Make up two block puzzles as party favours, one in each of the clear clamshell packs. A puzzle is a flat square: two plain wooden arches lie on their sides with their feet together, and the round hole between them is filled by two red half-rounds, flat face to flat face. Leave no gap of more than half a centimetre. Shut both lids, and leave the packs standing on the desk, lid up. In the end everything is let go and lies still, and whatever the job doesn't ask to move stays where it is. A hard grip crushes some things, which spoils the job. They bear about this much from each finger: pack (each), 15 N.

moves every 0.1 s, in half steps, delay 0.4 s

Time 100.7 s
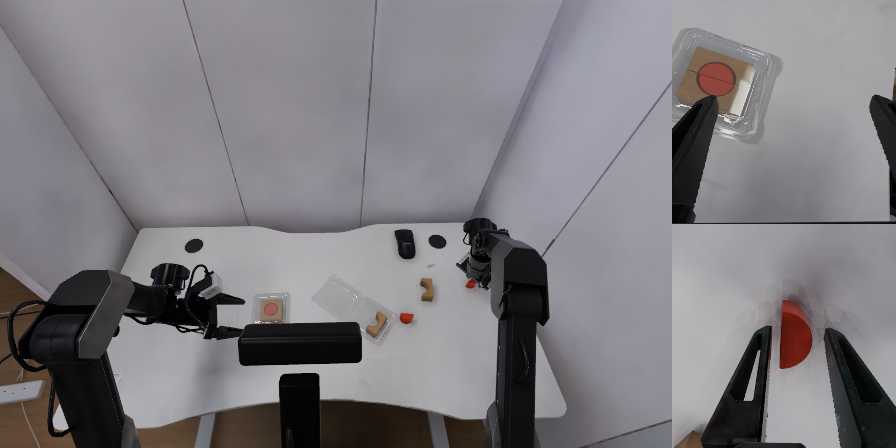C549 R598717381524595519562500421026 L443691341585551516531477408088

R500500500500500500491
R500500500500500500494
R500500500500500500504
hold
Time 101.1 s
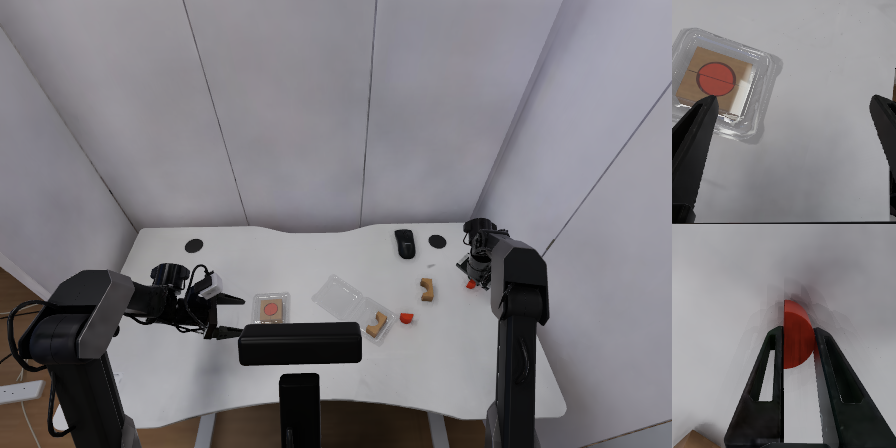C549 R598717381524595519562500421016 L443691341585551516531477408088

hold
hold
hold
R496472500
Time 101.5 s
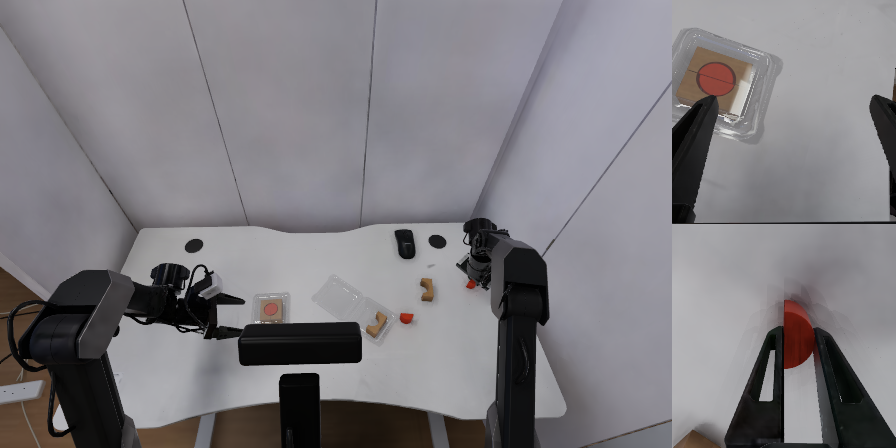C549 R598717381524595519562500421016 L443691341585551516531477408088

R491444500
R472438495502488499500
R456448489501476502500
R437468478495466502500
R432482476493464503500
R429488475495464504500
R432490476495464504500
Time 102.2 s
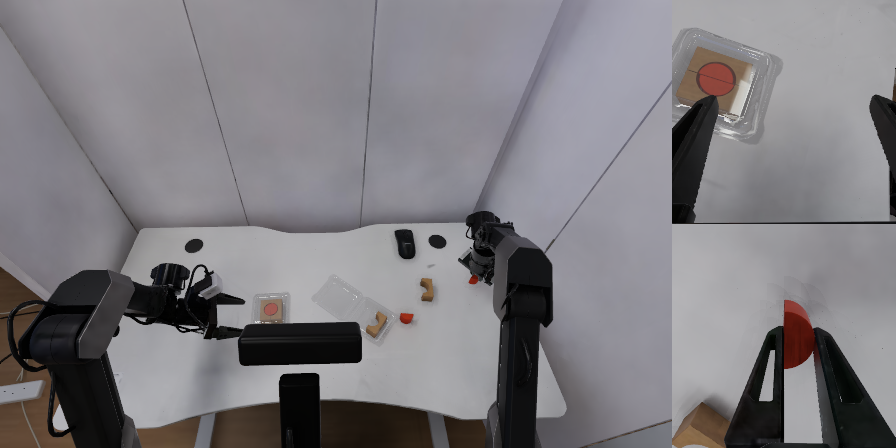C549 R595707379522595521567500426016 L443691341585551516531477408088

R434490475497464503500
R432492476497462503500
R431494474496462502500
R432494476499462503500
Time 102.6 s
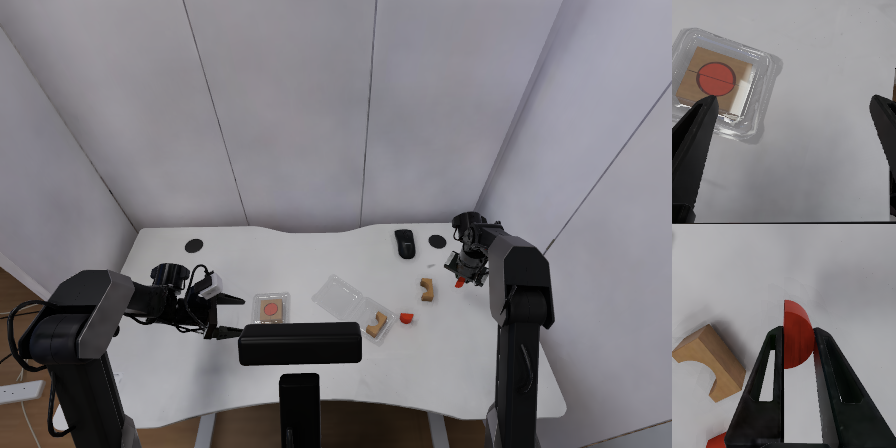C549 R581705374515597520584498446016 L443691341585551516531477408088

R432496476499462503500
R431496474501464502500
R429496475502462504500
R431498474501462502500
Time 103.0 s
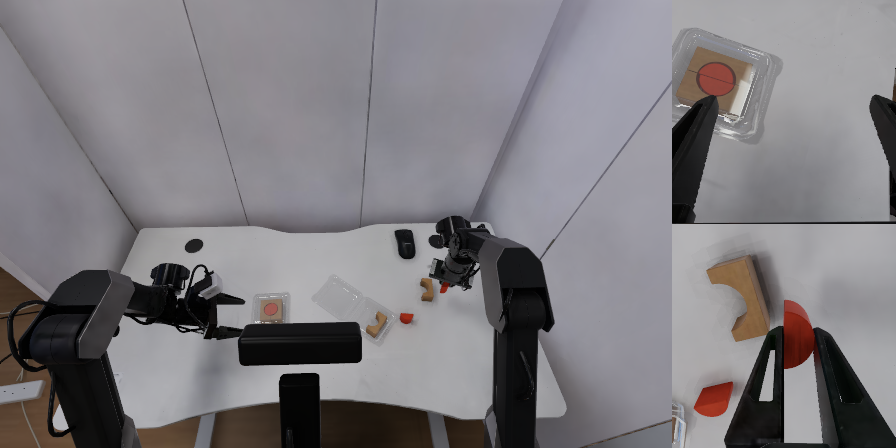C549 R568704370507598521596499470016 L443691341585551516531477408088

R434498475501464502500
R431498474502462504500
R431498474503462503500
R432500476505462502500
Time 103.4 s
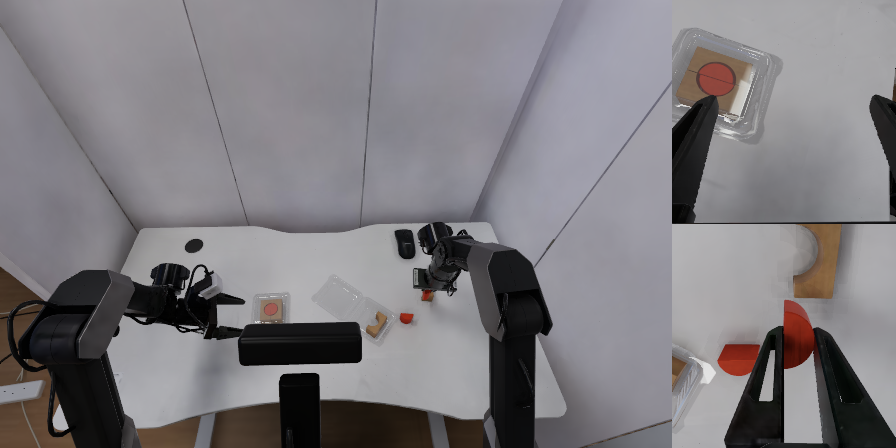C549 R555704365500598522600500496016 L443691341585551516531477408088

R431502474505462502500
R431504474503462503500
R436506476503466503500
R447508480505472502500
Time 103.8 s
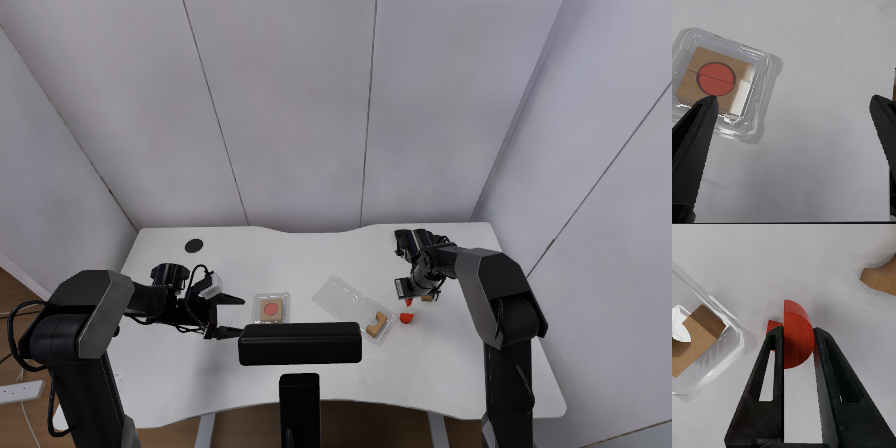C549 R542704360493597523597501523016 L443691341585551516531477408088

R459510482503476501500
R474506487500486500500
R479504492503490501500
R477506493503488501500
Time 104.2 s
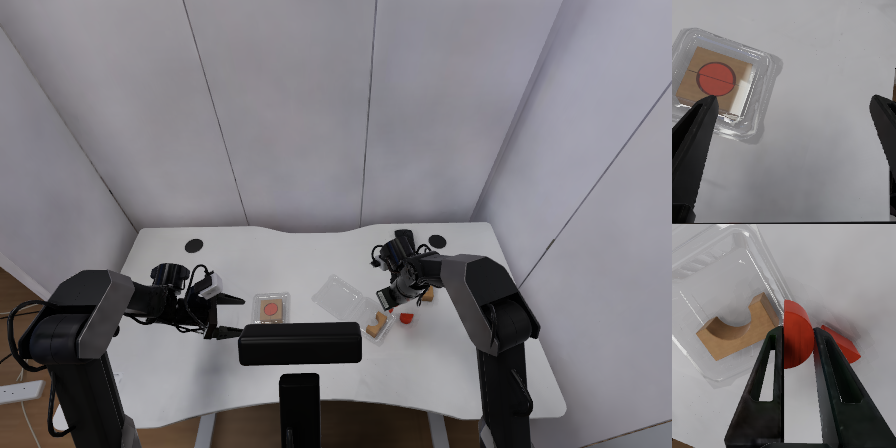C549 R530705356486596524589501546016 L443691341585551516531477408088

R478506490503488501500
R481504493503490501500
R483504492502492499500
R481504493502492499500
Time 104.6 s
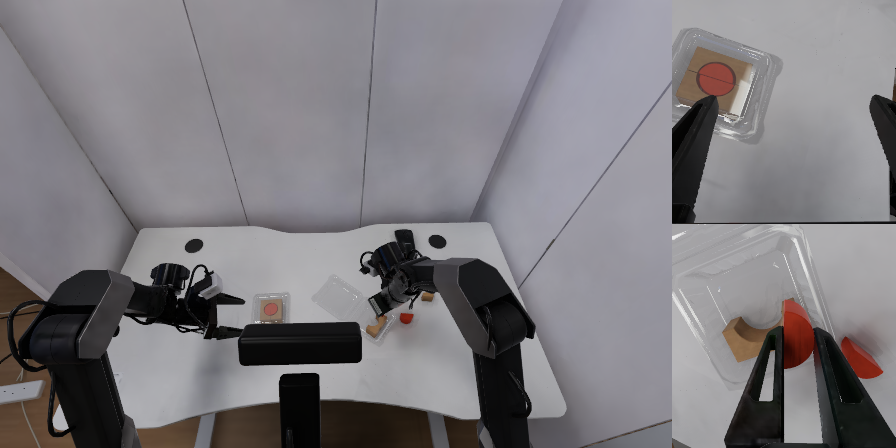C549 R525706354484596524584501554016 L443691341585551516531477408088

R483504492500490500500
R486504493500490500500
R492502497
R495502498
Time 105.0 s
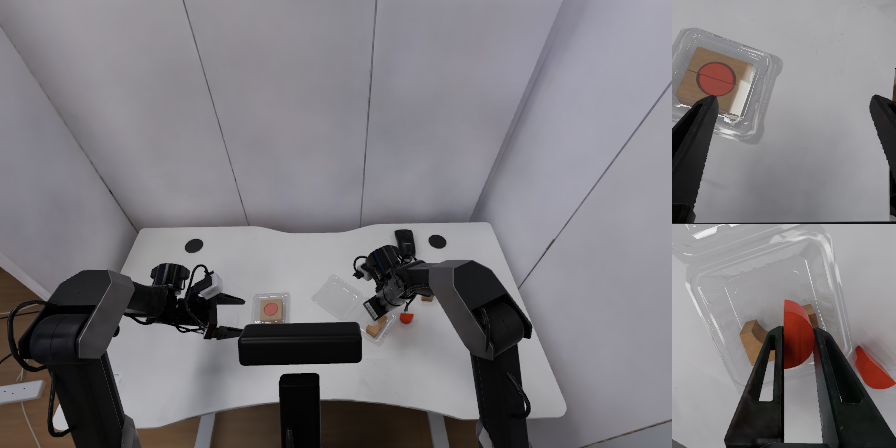C549 R522706353482595524581501559016 L443691341585551516531477408088

R496502500
hold
hold
hold
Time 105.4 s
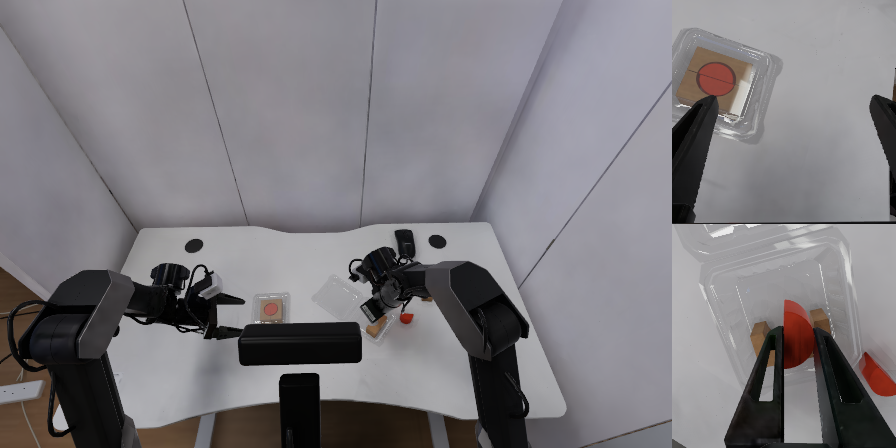C549 R521707352482595524579500562016 L443691341585551516531477408088

R496512500
R491522500
R494518496500500500500
R503516497
R509514500
R512514501
R513512500
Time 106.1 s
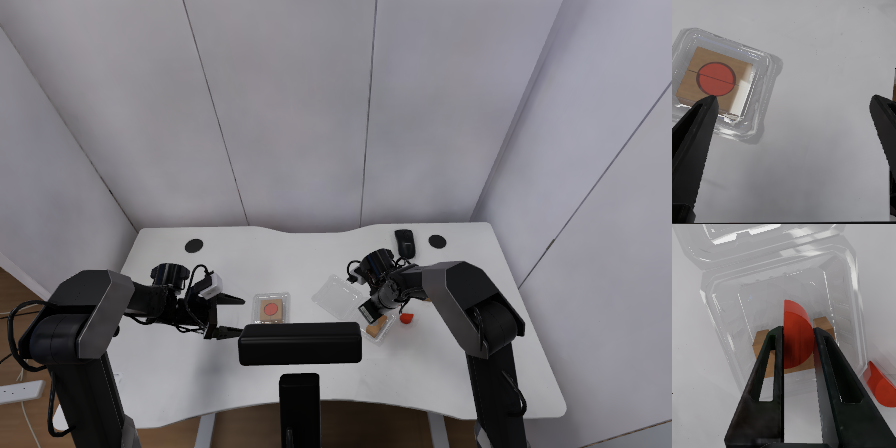C549 R519710352481595524578500563016 L443691341585551516531477408088

R515508500
R513504500
R511502499
R509504500
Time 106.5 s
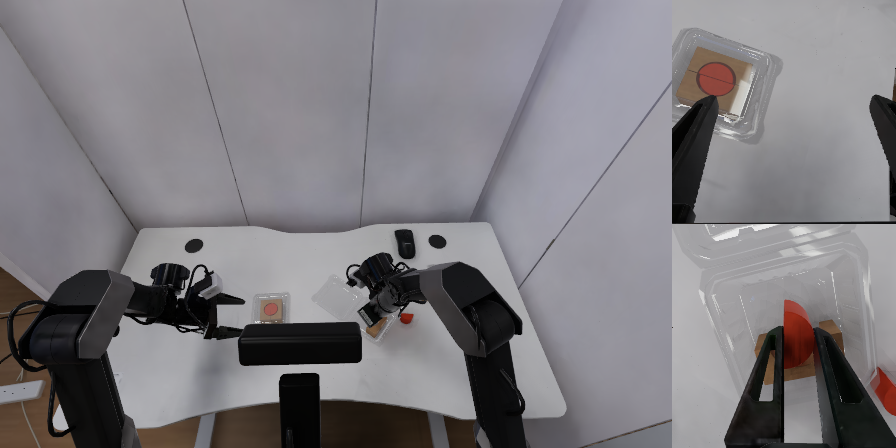C549 R520712352480595524578500563016 L443691341585551516531477408088

R506506499
R504504500500502500514
R502502499500500500509
hold
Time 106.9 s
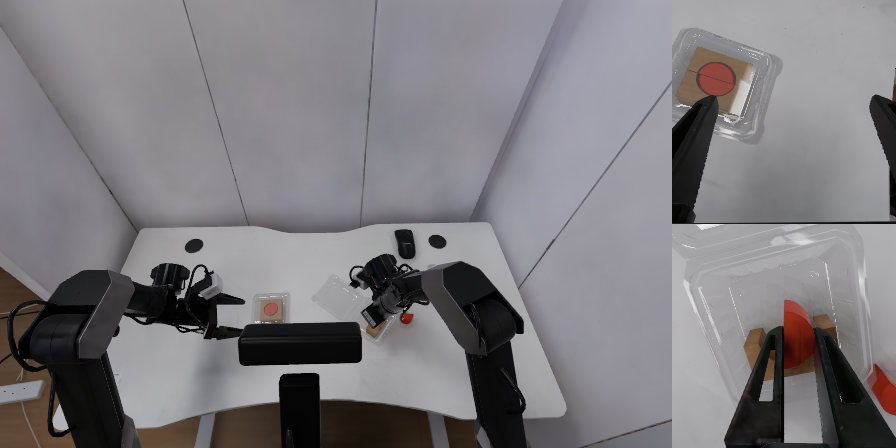C549 R522713352481595524578500563016 L443691341585551516531477408088

hold
hold
hold
hold
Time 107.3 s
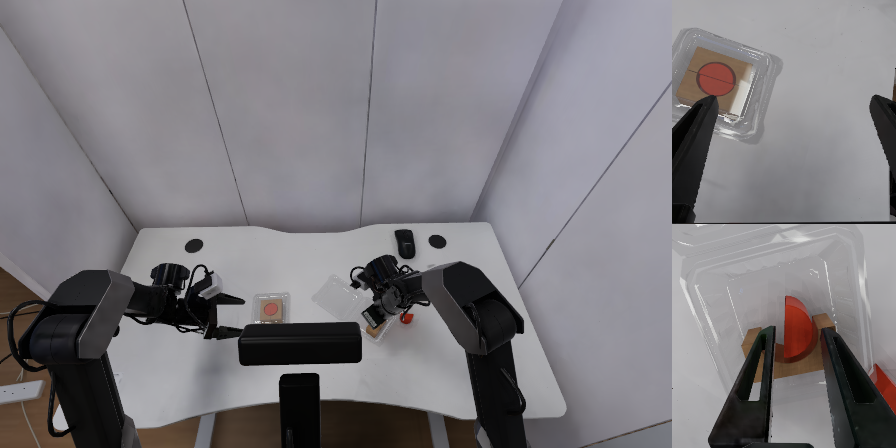C549 R522713352481595524578500563026 L443691341585551516531477408088

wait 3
R500484500
R500468500501502502500
R505454502502498499509
R511446504501492497509
R524470504499480494506
R533494505498472490500
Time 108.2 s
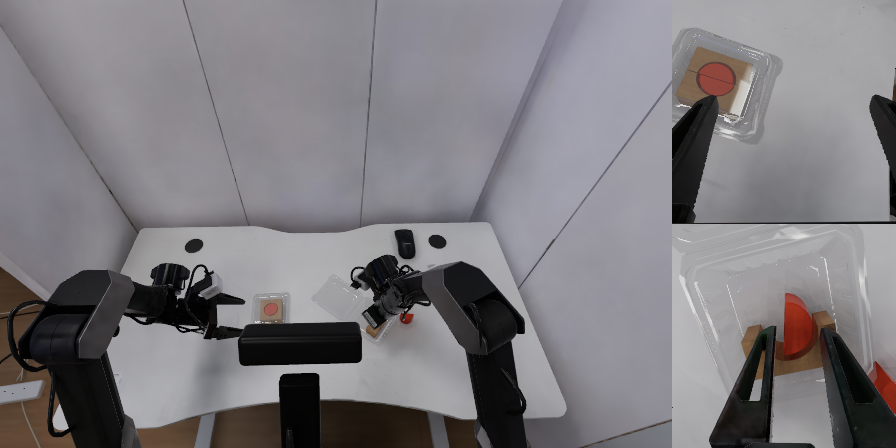C549 R522712351481595523578500563025 L443691341585551516531477408088

R540510501494470487500
R538510500492468488500
R538508502492470488500
R537508505493470490500
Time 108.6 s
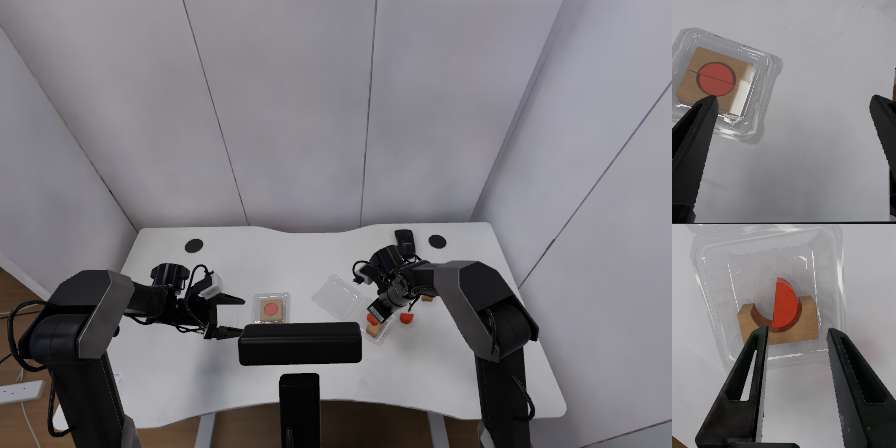C549 R526705352482596521568497573034 L443691341585551516531477408088

R537508503493468490500
R538508502493470490500
R535508504494472492500
R530508504495478494500
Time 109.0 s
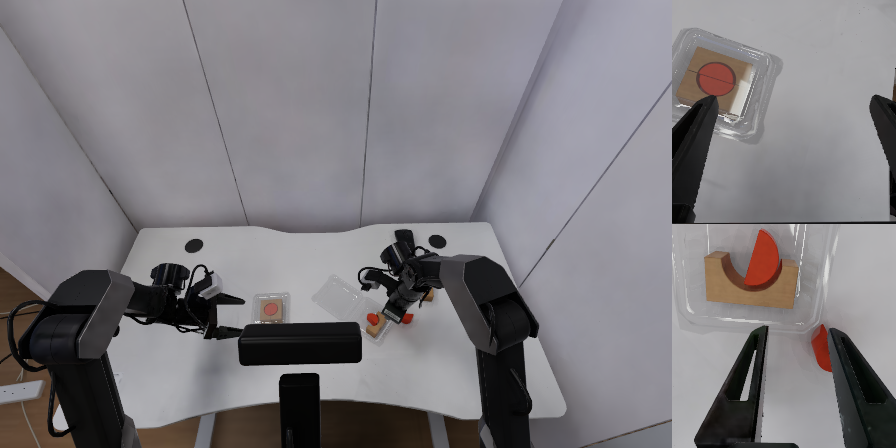C549 R534707352486598512547496588034 L443691341585551516531477408088

R525506502495482494500
R516502501497490497500
R512502503497492499500
R514502502498488496500
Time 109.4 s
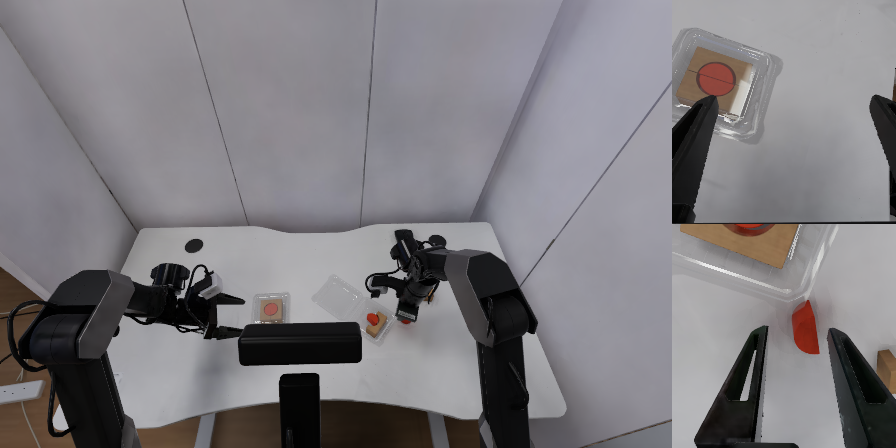C549 R540709352490599506526497596034 L443691341585551516531477408088

R516504501496488495500
R515504500497488497500
R516504501497488497500
R511502499497492497500
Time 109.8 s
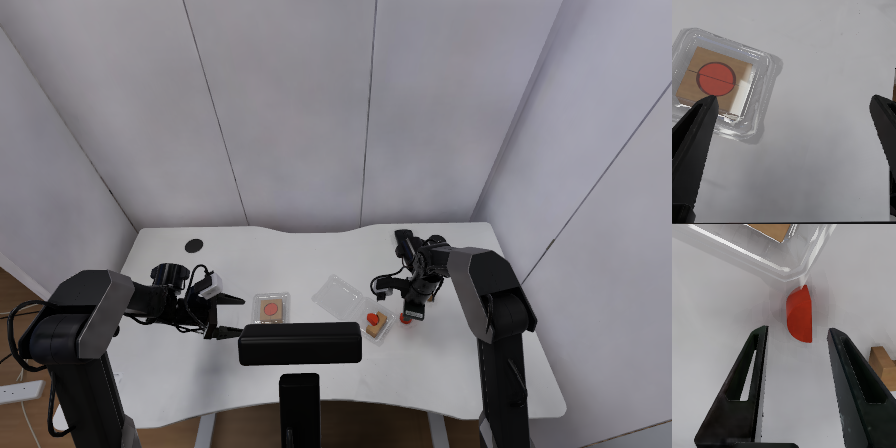C549 R543709352491600503517499598034 L443691341585551516531477408088

R504500500
hold
hold
hold
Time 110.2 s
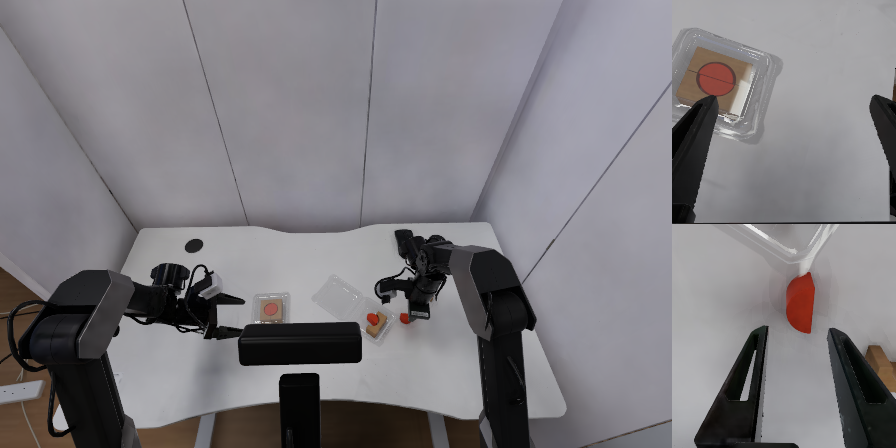C549 R546710352492600500509501600034 L443691341585551516531477408088

R497512503
R495524502500498500500
R494526501
R496522500
R497518499
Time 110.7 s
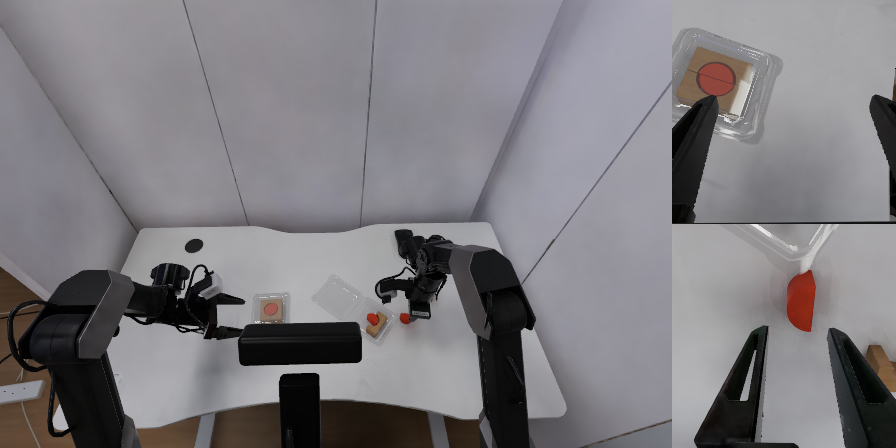C549 R546710352493600499509501600034 L443691341585551516531477408088

R497516497
R497516497
R497516499
R499516498
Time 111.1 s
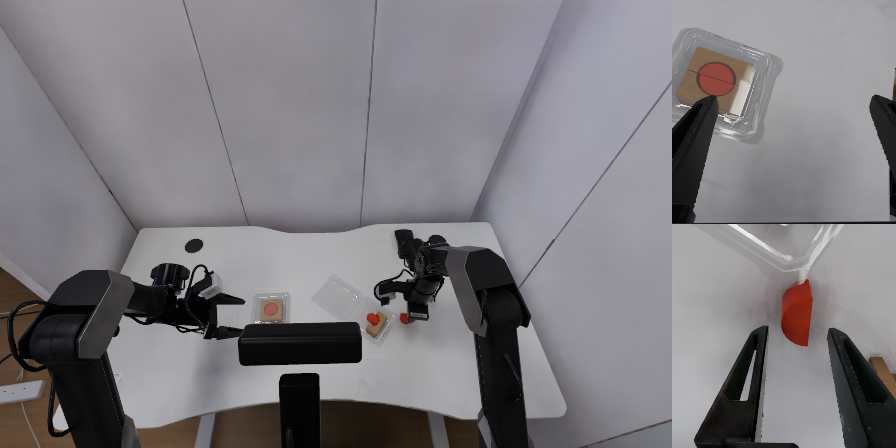C549 R545714353493600500509501600034 L443691341585551516531477408088

R499510498
R499506498
R497502499500498500494
R497502499500498500494
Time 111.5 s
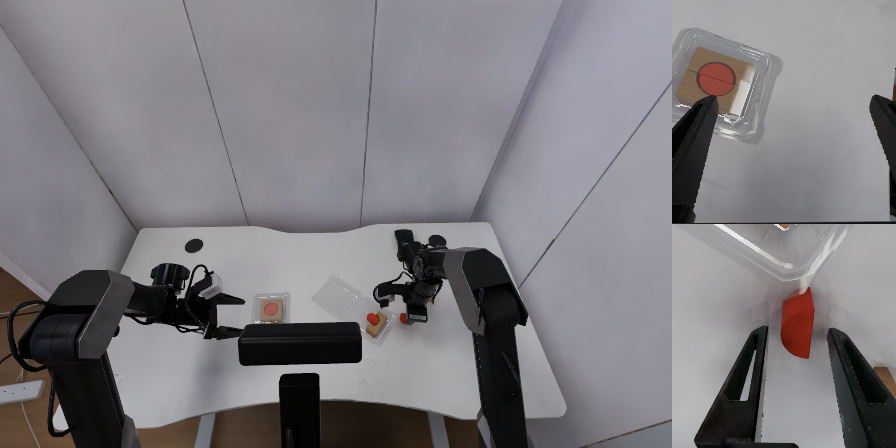C549 R545717353493600499509501600034 L443691341585551516531477408088

R499502498500500500488
R499502498500500500488
R499502498500500500488
R498500501500500500489
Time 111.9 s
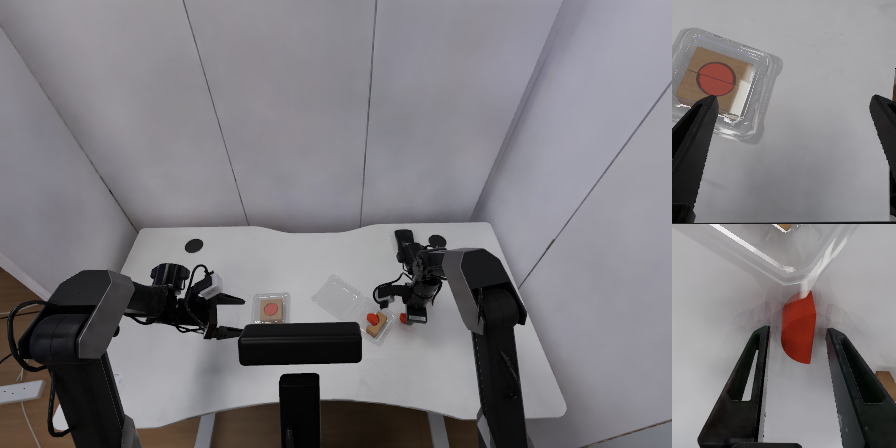C549 R545718353493600499508501600030 L443691341585551516531477408088

R500500500500500500491
R500500500500500500494
R500500500500500500494
R500500500500500500504
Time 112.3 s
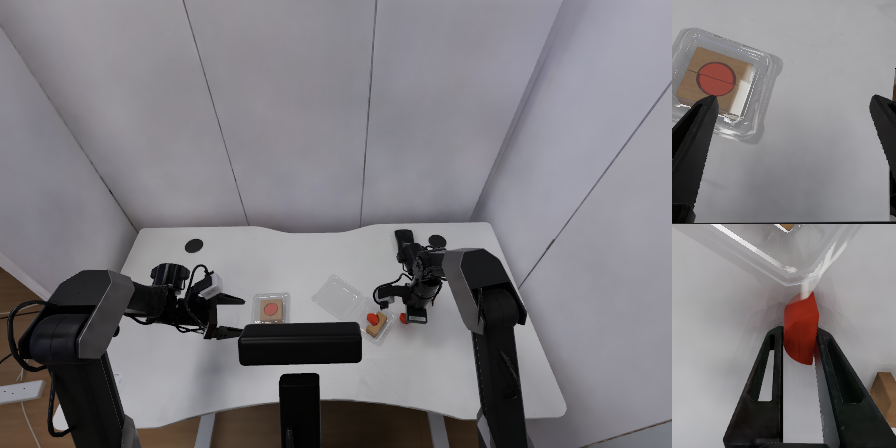C549 R545718353493600499508501600017 L443691341585551516531477408088

hold
hold
hold
R501472502
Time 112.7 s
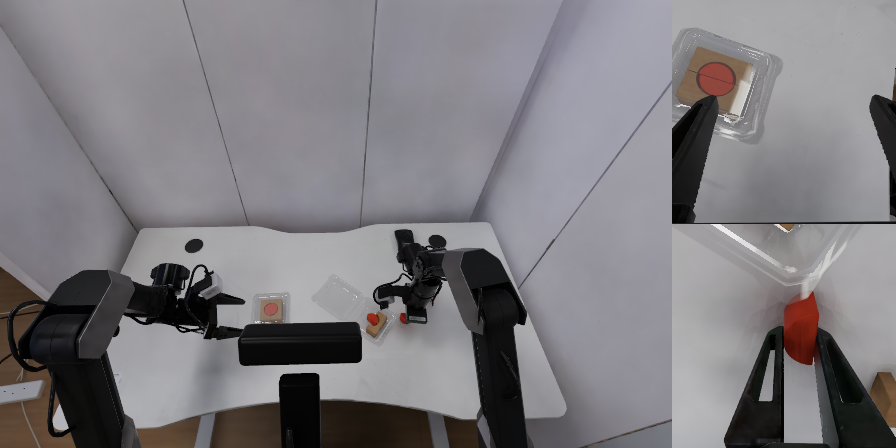C549 R545718353493600499508501600017 L443691341585551516531477408088

R501444502
R489432505504514500500
R477436506506528499500
R467458500502530499500
R462474500502532499500
R462488498501534497500
R459492497499534498500
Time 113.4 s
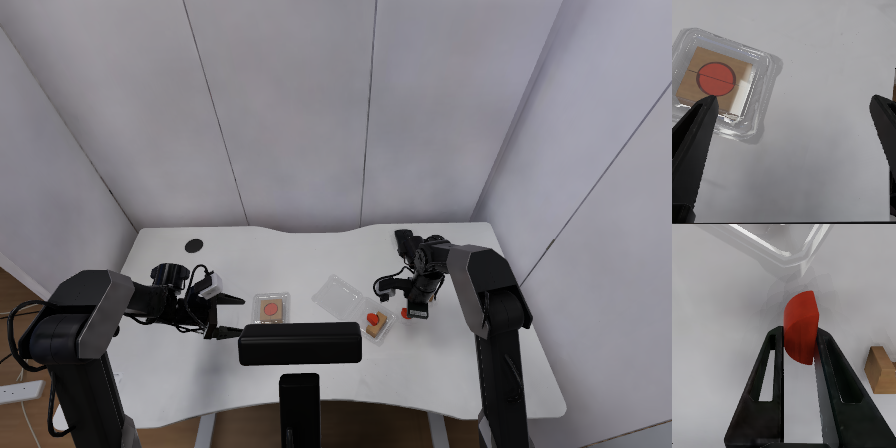C549 R544708353493600500519501598017 L443691341585551516531477408088

R459496497500534500500
R462498498502534499500
R464500499503532501500
R467500500503526501500
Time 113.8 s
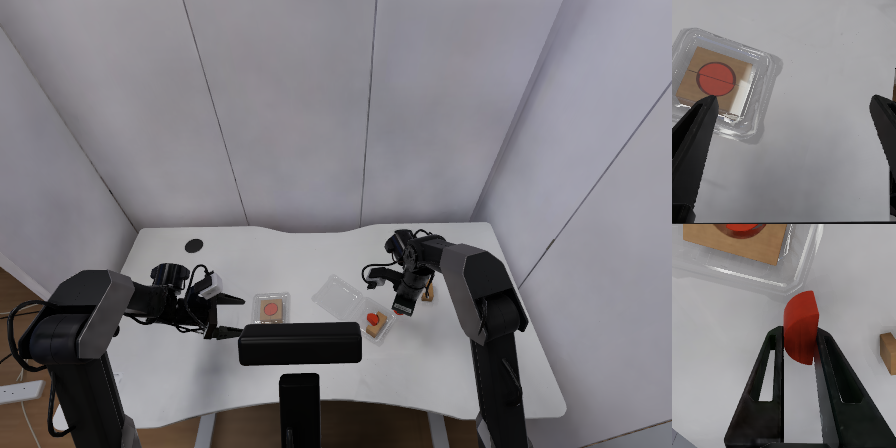C549 R537704352494600502545501589017 L443691341585551516531477408088

R474502501503520501500
R478504501503516501500
R483506501500514500500
R485506500500512500500
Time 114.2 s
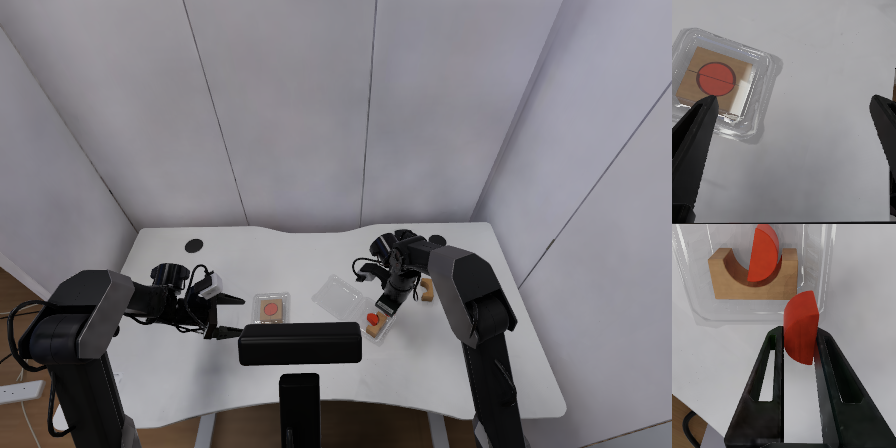C549 R530705351495600503566500575017 L443691341585551516531477408088

R485508500502512499500
R487506500502512499500
R487506500500508500500
R491504500
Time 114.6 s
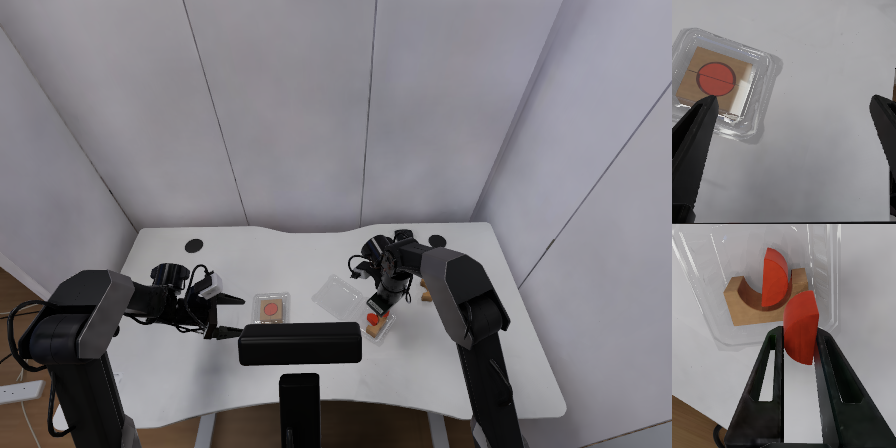C549 R526706352495600505574500568017 L443691341585551516531477408088

hold
hold
hold
hold
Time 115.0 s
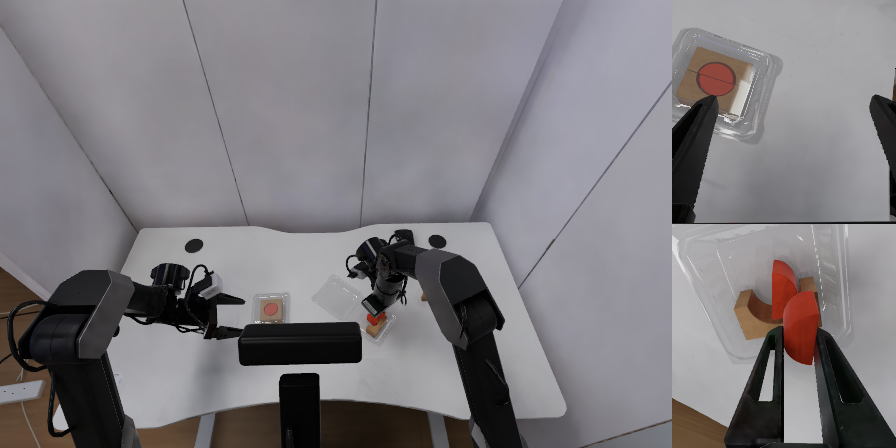C549 R524707352496600505578500563017 L443691341585551516531477408088

R480498494
R462498489503500501500
R466500489
R477512493
R481522498
R488520499
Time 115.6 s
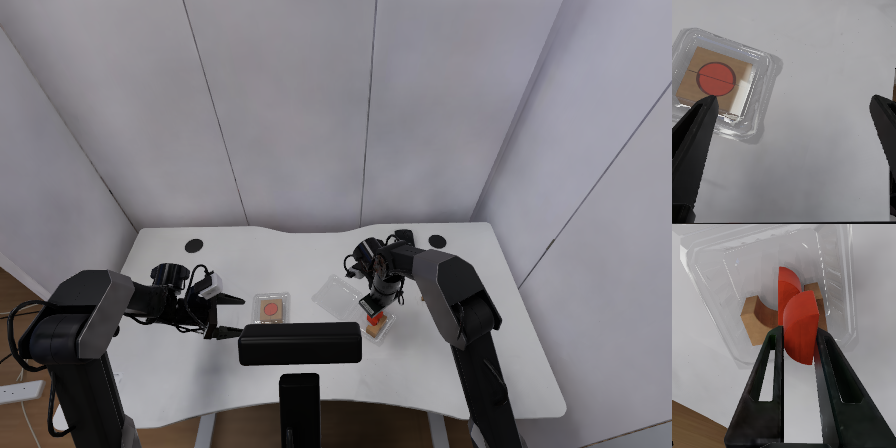C549 R521707351496600506578500562017 L443691341585551516531477408088

R501518497
R505518498
R507518497
R510512493
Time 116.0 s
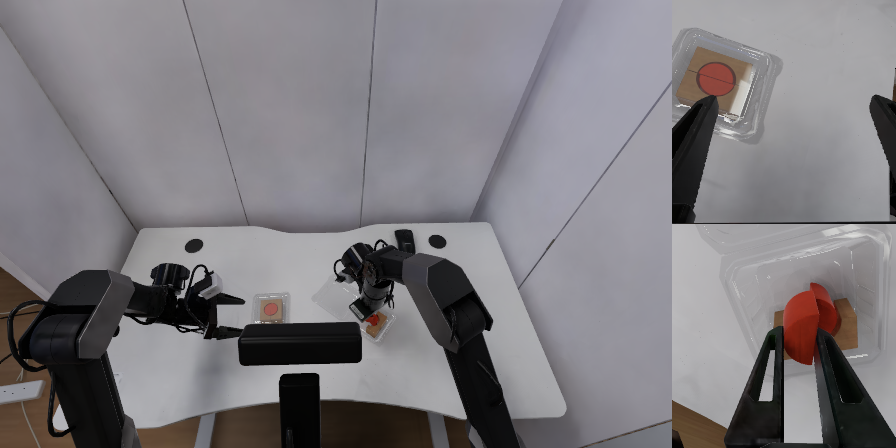C549 R517710350496600506578500563017 L443691341585551516531477408088

R512508492501500502500
R512504492
R511500495
R507502497
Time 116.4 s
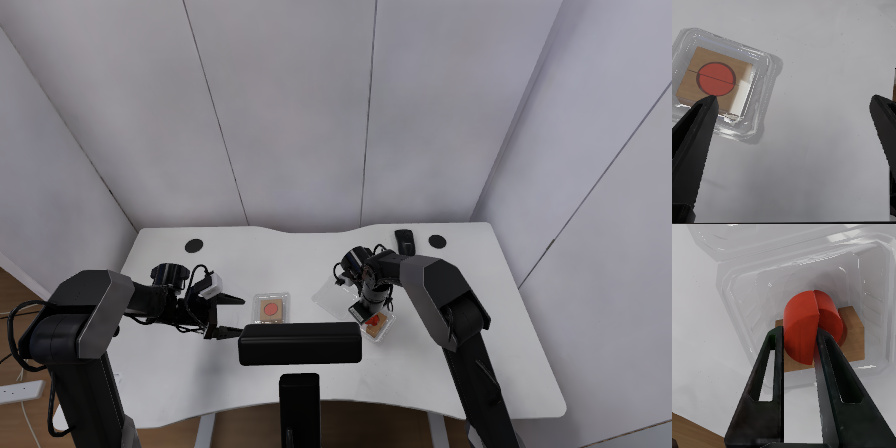C549 R517712349495600506578500563017 L443691341585551516531477408088

R505506496
R504504498498500501514
R502502499497500499510
R502500499500500500505
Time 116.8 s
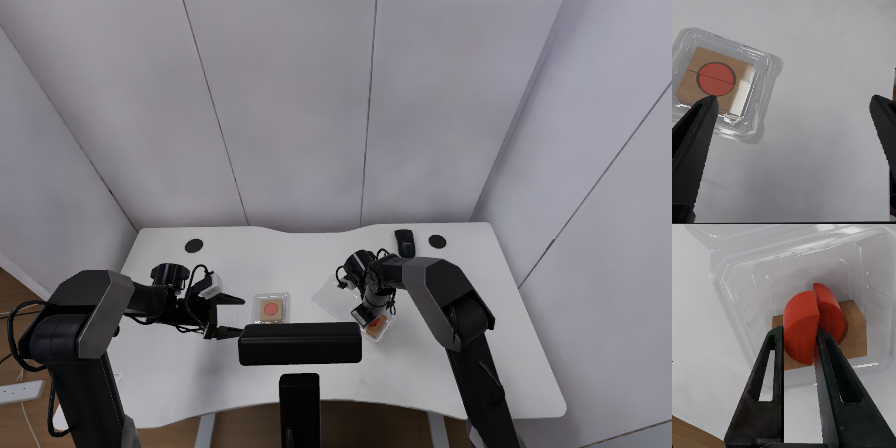C549 R519713348495600507578499563017 L443691341585551516531477408088

hold
hold
hold
hold
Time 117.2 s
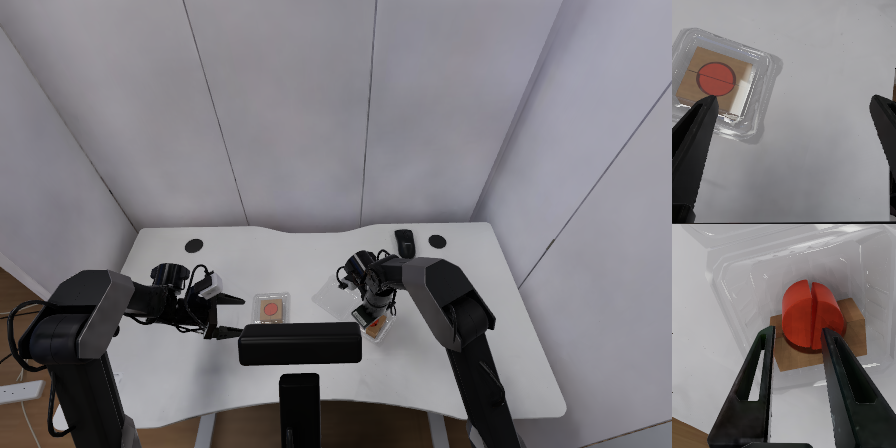C549 R519713348495600507578499563027 L443691341585551516531477408088

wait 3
R498486501
R496472500
R502456504500498500540
R508446507501496502540
R532470523500484500535
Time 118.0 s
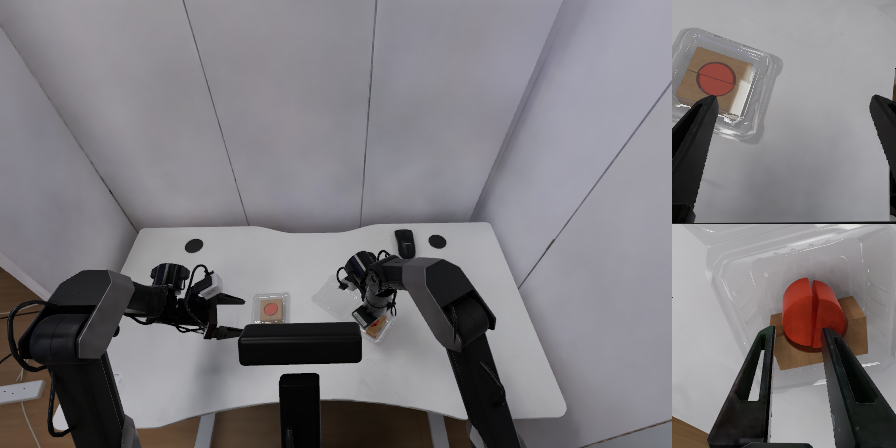C549 R519713348495600507578500563027 L443691341585551516531477408088

R553496535500474500516
R549510530499484498505
R548510529497484499500
R554508532497474499500
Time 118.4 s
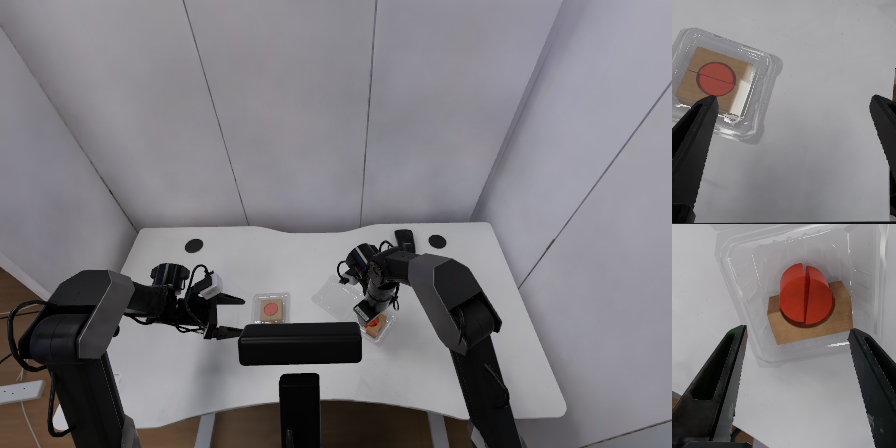C549 R521705349494600507572499569070 L443691341585551516531477408088

R544506528500482500500
R551508530500484500500
R555508534500476500500
R544508528497482499500
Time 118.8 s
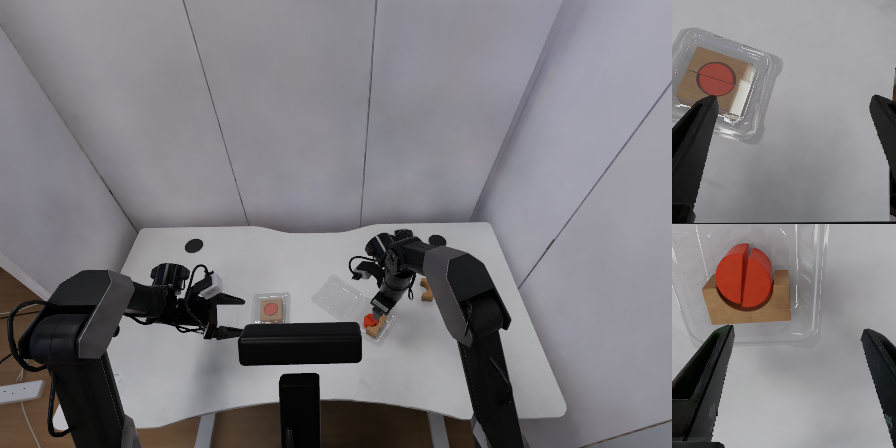C549 R531706356494600505558499581075 L443691341585551516531477408088

R549510530497484499500
R555510534500474500500
R544508528500482500500
R548506529500486500500
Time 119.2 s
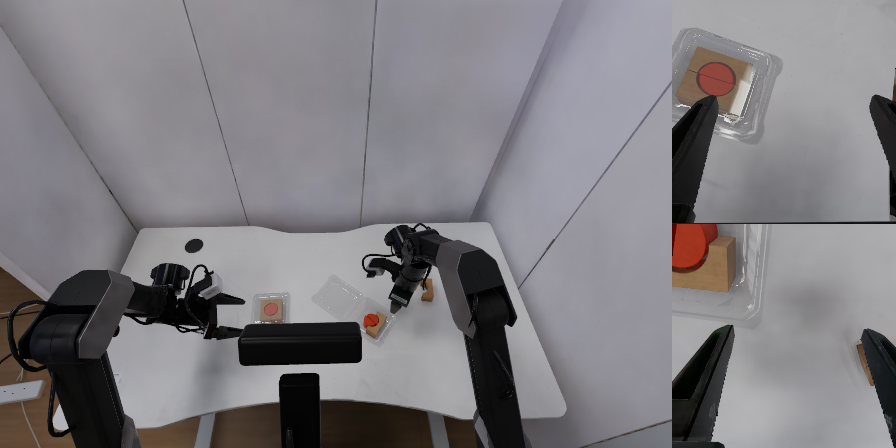C549 R542708362495600505547498588075 L443691341585551516531477408088

R546506529500480500500
R544508528498482501500
R527508516498492501500
R522506514500494500500
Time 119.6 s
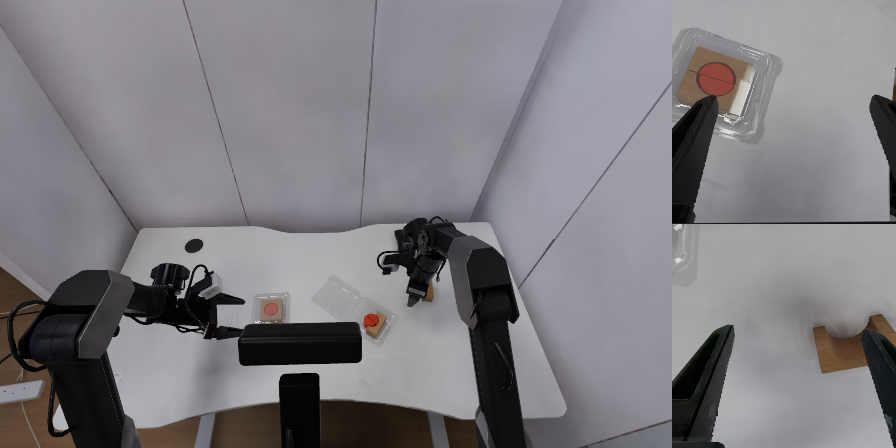C549 R551709368494600504531498595075 L443691341585551516531477408088

R521502512501488502500
R520504515501490502500
R520506511498494501500
R518506510498494501500
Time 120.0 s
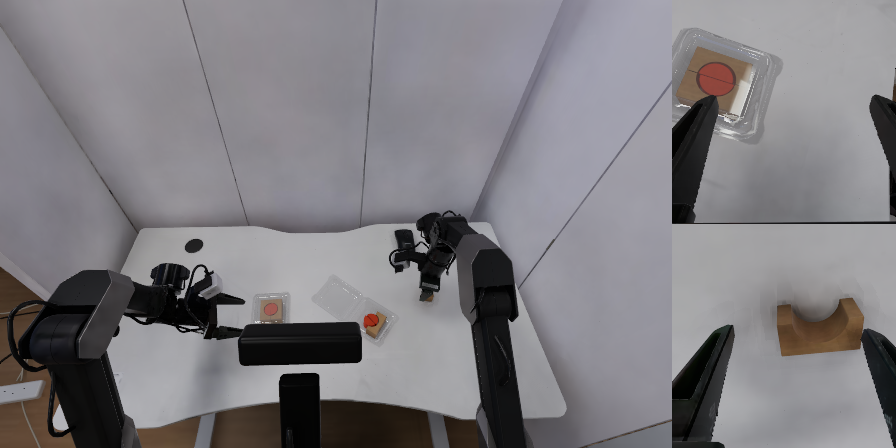C549 R558710372494600503521498598075 L443691341585551516531477408088

R513504509
R512502508500496500500
R512504508500494500500
R511504506500494500500
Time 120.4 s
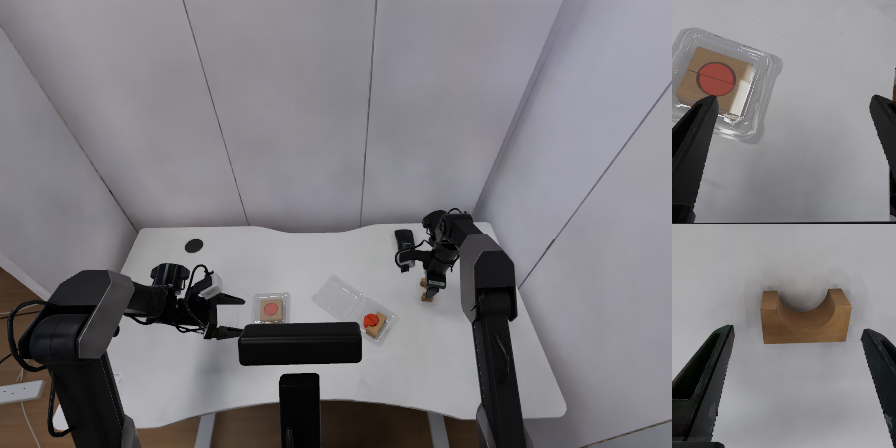C549 R561710374493600503513498599075 L443691341585551516531477408088

R506504504
hold
hold
hold
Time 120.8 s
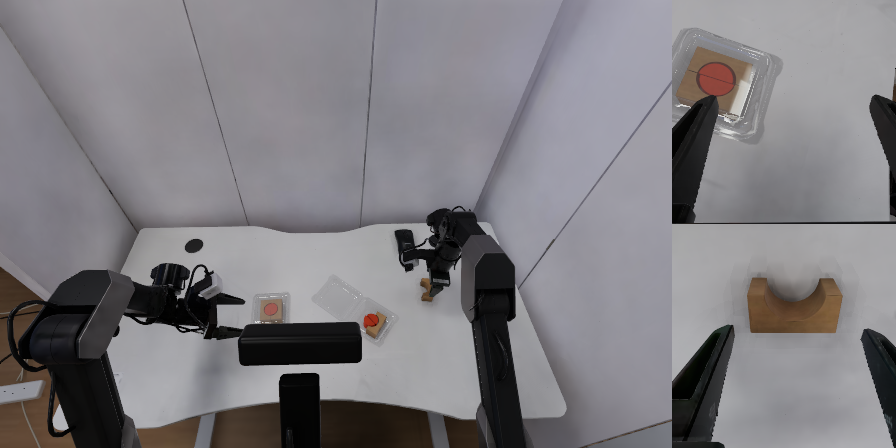C549 R563710376493600503509498600075 L443691341585551516531477408088

hold
R494512496
R491522495497500499500
R493518494
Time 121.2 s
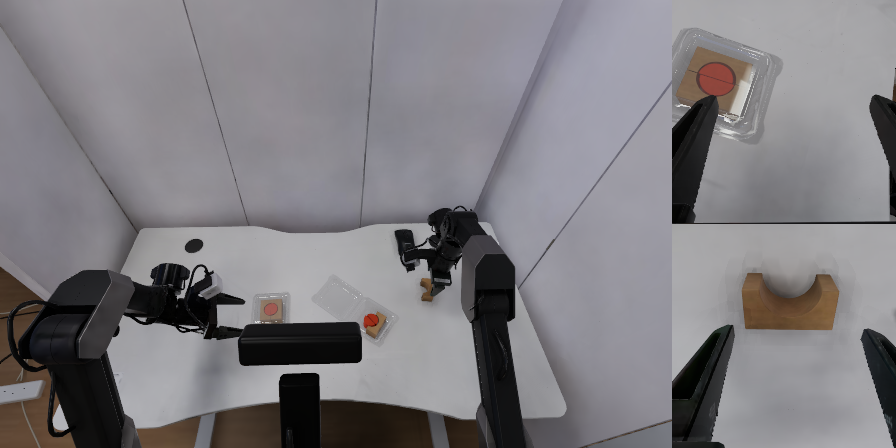C549 R564710376493600503509498600075 L443691341585551516531477408088

R495516498
R497516499
R497516497499500498500
R497512497
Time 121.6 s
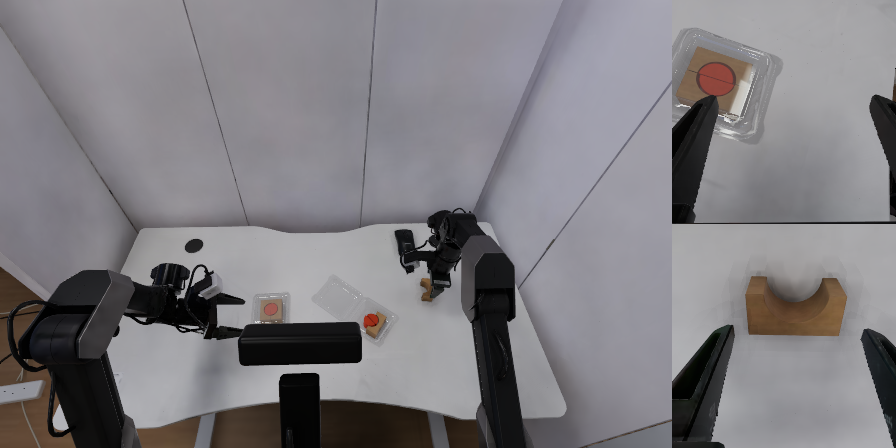C549 R564713375493600501509499600075 L443691341585551516531477408088

R496512500
R498514501
R498512501
R499510498
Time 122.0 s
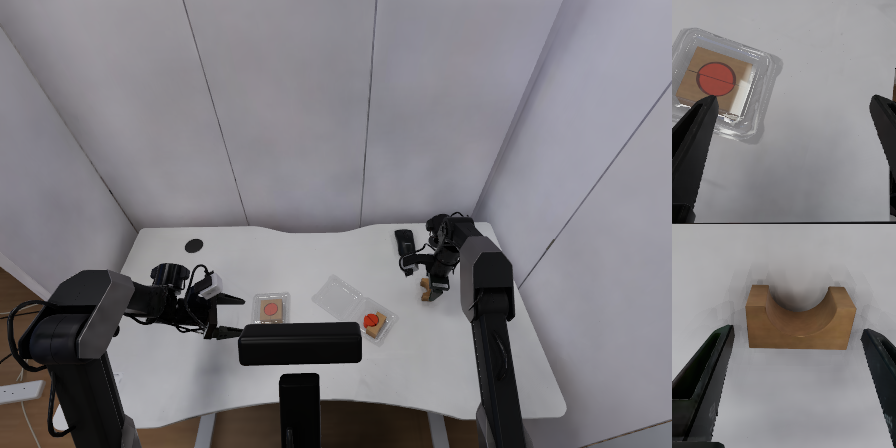C549 R563716375493600501510500600075 L443691341585551516531477408088

R499506498
R500502500499500498494
R498500501499500498494
R498500501500502500488
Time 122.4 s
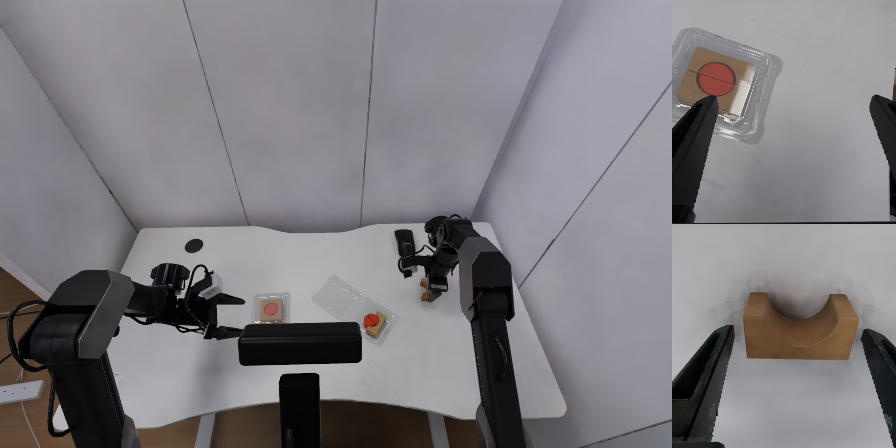C549 R563718375493600501509500600075 L443691341585551516531477408088

R497500499500500500488
R498500501500500500488
R500500500500500500488
R500500500500500500488
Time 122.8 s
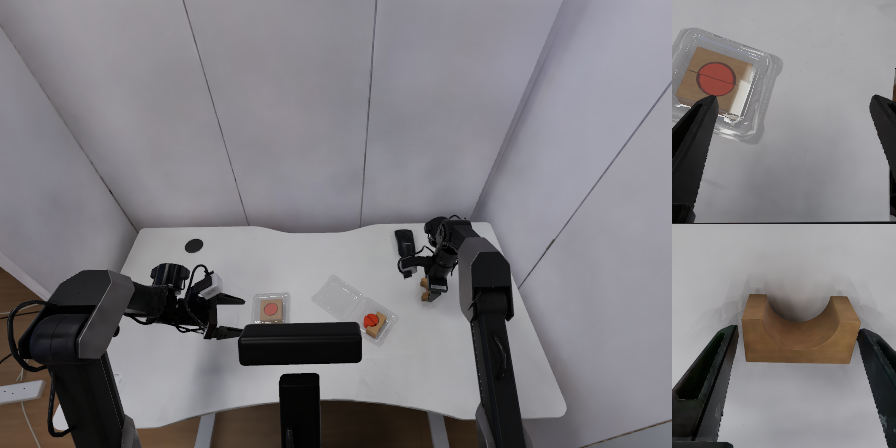C549 R563718375494600501510500599066 L443691341585551516531477408088

R500500500500500500494
R500500500500500500494
R500500500500500500494
R500500500500500500504
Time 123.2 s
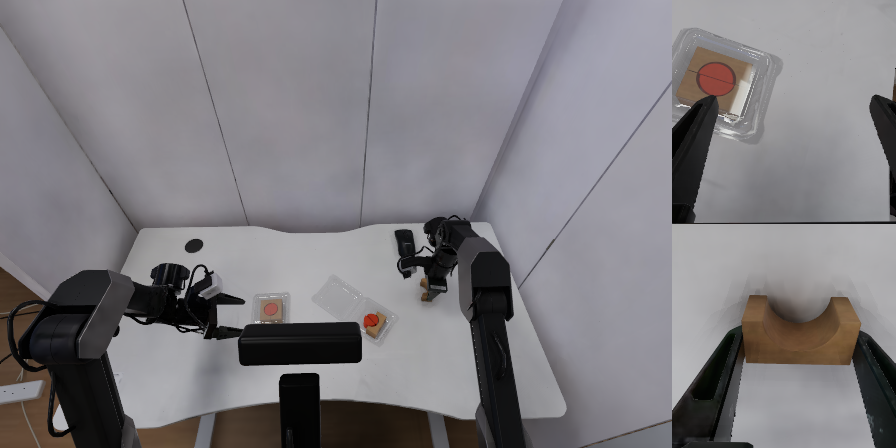C549 R563718375494600501510500600059 L443691341585551516531477408088

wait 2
R500472500
R500446500
R495442502502514499500
R489454501502530499500
R484474494500534500500
